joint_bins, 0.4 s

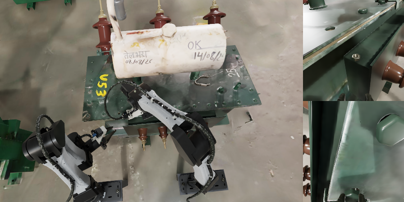R joints 36 118 91 -63 13 -68, 338 -29 17, 15 -18 -97, 96 26 10, 15. L joints 20 127 12 76 69 40, 275 165 -46, 59 -78 -22, -80 -59 -6, 22. Camera 58 -22 803, 38 -2 -92, -10 -100 -1

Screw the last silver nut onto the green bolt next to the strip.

128 123 132 119 129 130 83 128 128 128 128 128 128 61
